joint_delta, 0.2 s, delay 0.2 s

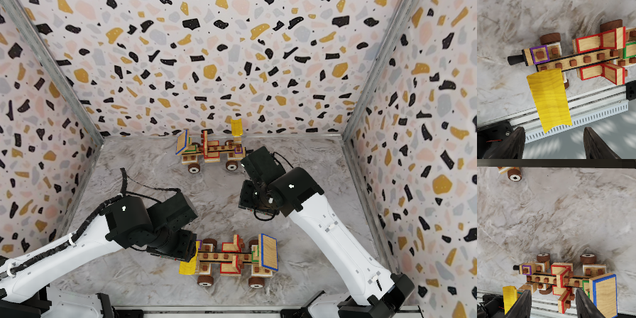R joints 36 79 93 -75 0 46, 249 -121 278, 40 29 -87, -9 -93 -36, 45. L joints -60 82 86 -81 0 -47, 137 60 222, 12 -19 -97, -24 -96 16, 57. Camera -118 -107 907, 63 2 -77, 0 -100 -3

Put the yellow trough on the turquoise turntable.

R500500500500500500501 L506498500515513520501
